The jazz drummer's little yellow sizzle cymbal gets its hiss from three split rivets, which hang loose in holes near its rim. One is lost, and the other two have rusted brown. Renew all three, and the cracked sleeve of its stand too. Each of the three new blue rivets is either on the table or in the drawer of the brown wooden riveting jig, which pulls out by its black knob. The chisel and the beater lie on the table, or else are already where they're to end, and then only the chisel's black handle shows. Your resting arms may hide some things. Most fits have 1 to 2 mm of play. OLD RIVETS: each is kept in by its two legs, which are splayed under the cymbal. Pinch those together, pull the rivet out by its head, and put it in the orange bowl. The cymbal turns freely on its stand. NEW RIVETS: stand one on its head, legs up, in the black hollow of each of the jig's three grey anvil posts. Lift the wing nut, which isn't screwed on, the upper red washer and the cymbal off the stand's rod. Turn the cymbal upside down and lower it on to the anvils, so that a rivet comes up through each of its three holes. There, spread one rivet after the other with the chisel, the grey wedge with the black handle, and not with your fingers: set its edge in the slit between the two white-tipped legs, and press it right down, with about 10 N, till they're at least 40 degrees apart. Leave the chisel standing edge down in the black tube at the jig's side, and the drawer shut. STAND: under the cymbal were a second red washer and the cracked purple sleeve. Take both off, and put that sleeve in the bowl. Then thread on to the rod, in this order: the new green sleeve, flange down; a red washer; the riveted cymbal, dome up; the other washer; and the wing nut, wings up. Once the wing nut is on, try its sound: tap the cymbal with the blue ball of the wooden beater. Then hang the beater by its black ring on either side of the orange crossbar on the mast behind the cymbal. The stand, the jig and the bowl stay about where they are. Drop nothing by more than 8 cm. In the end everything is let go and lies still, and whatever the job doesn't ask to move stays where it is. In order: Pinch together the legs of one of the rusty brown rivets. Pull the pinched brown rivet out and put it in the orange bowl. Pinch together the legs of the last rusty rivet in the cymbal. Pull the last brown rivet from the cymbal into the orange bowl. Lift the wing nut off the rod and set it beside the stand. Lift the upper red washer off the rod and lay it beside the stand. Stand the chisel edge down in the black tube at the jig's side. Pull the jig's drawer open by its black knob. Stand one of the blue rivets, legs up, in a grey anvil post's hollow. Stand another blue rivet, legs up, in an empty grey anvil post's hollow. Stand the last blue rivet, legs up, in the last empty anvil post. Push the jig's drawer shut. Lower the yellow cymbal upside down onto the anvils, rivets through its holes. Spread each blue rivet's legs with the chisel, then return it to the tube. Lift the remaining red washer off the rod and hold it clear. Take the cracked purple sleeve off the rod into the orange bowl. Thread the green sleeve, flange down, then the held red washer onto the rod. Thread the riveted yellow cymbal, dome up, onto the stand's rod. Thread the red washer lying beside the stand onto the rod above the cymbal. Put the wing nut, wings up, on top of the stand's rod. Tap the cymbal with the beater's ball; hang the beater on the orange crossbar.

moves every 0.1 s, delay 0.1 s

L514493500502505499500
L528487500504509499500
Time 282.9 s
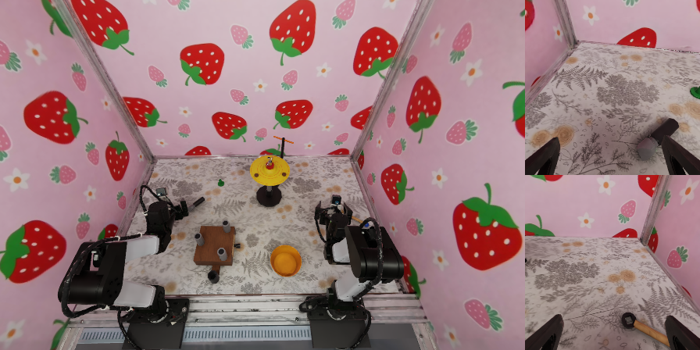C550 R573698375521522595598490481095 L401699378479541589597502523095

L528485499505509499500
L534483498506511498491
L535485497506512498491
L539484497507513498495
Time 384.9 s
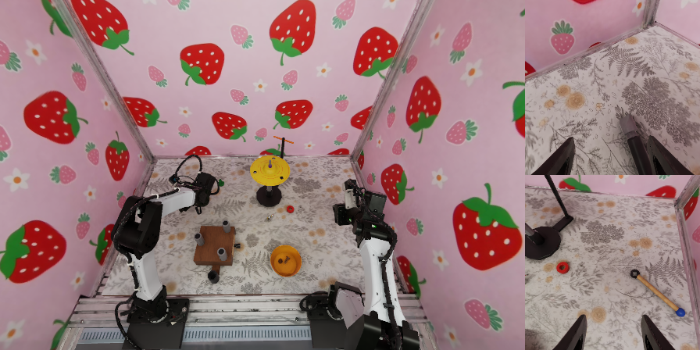C550 R571675356493566575599500510052 L403700387429553546557506582068

L496466523507518499500
L503475519507513498500
L507482517507509498500
L506487512506506497500
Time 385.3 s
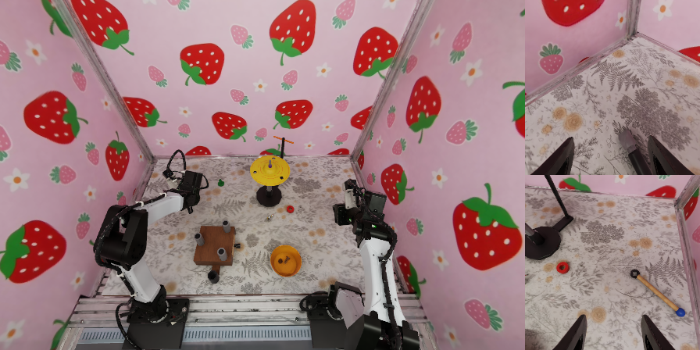C550 R571675356493566575599500510052 L401695390434552555566506575069

L504487510506504497500
L504486510506504497500
L503487508506503497500
L501489506505501497500
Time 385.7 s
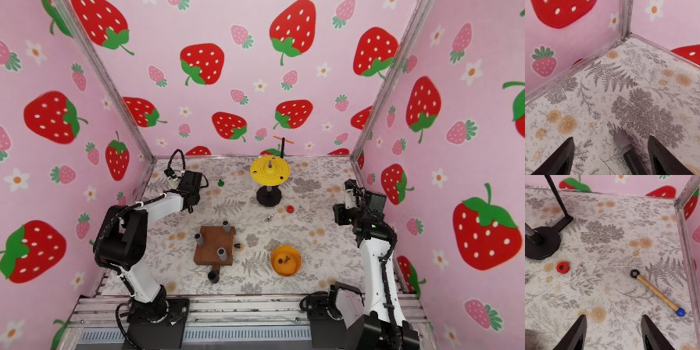C550 R571675356493566575599500510052 L402693392437551559570503572069

L499494503503500498500
hold
hold
hold
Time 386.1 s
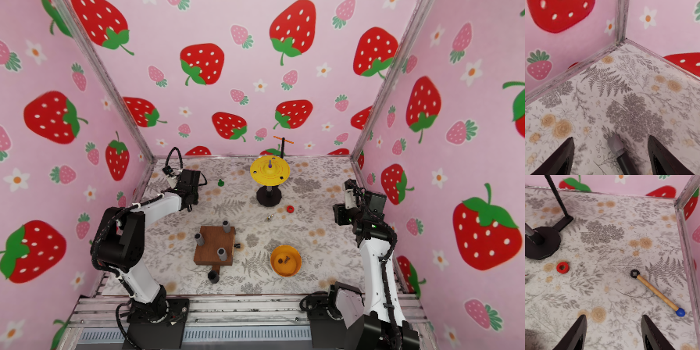C550 R571675356493566575599500510052 L402691393438550561570500571069

hold
L499497491498506500500
L498493482497512500500
L497488472496518499500
L498482471496523499500
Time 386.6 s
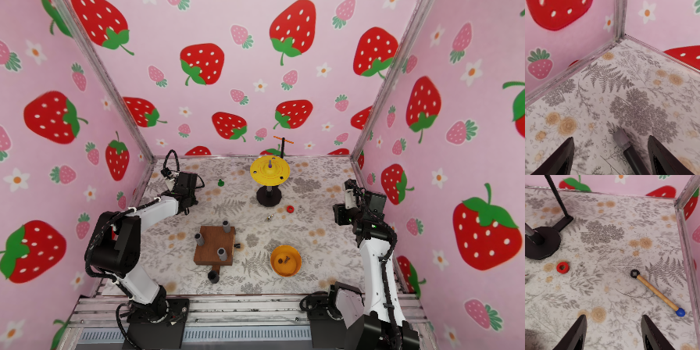C550 R571675356493566575599500510052 L401691388442552562574501567069

L501482472496526499500
L504486472494528499500
L506489471493530499500
L507492470491531499500
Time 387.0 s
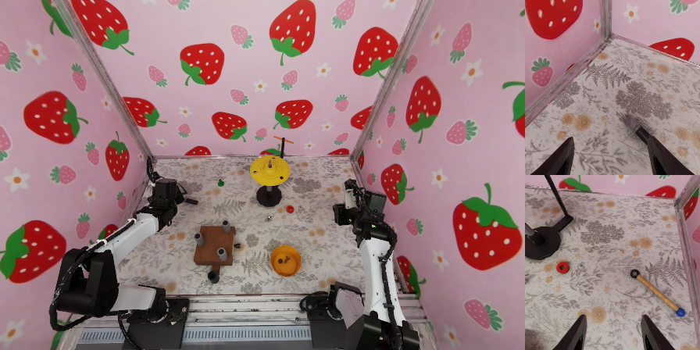C550 R571675356493566575599500510052 L398683377458554573586500551069

L508496467490532500500
L510499466489532500500
L512506475489525500500
L513508477489524500500
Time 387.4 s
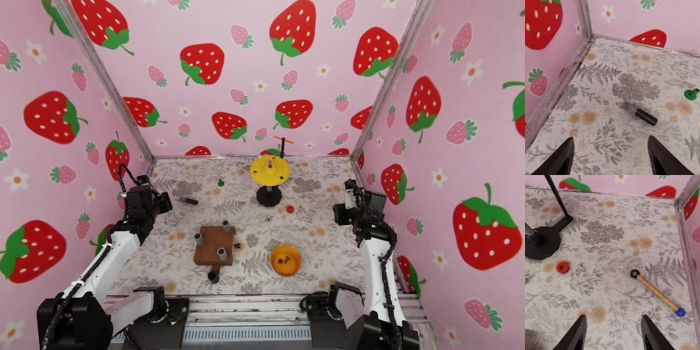C550 R571675356493566575599500510052 L396676368476556579596501529069

L513510479490522499500
L509505478491520499500
L510500482494517499500
L511499486495516499500
